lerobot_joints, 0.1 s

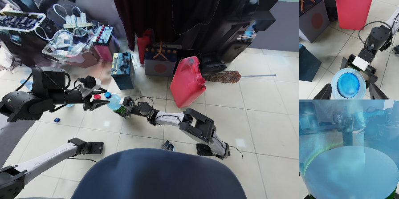R joints 64 136 82 55 -13 0, 242 194 156, 23 97 2, 97 -23 -1, 80. L joints -20 66 74 -55 39 33, 236 206 307, 28 -75 -59, -93 -36 2, 57. Camera 51 -4 725, 38 1 -92, 1 -100 -1
{"right_j1.pos": 64.3, "right_j2.pos": 135.6, "right_j3.pos": 82.2, "right_j4.pos": 54.8, "right_j5.pos": -13.0, "right_j6.pos": 0.1, "right_grip.pos": 87, "left_j1.pos": -20.3, "left_j2.pos": 66.1, "left_j3.pos": 73.9, "left_j4.pos": -55.4, "left_j5.pos": 38.5, "left_j6.pos": 32.8, "left_grip.pos": 62}

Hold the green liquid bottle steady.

{"right_j1.pos": 64.3, "right_j2.pos": 135.5, "right_j3.pos": 82.3, "right_j4.pos": 54.9, "right_j5.pos": -13.3, "right_j6.pos": -0.1, "right_grip.pos": 81, "left_j1.pos": -20.3, "left_j2.pos": 66.4, "left_j3.pos": 74.2, "left_j4.pos": -55.0, "left_j5.pos": 38.4, "left_j6.pos": 32.9, "left_grip.pos": 61}
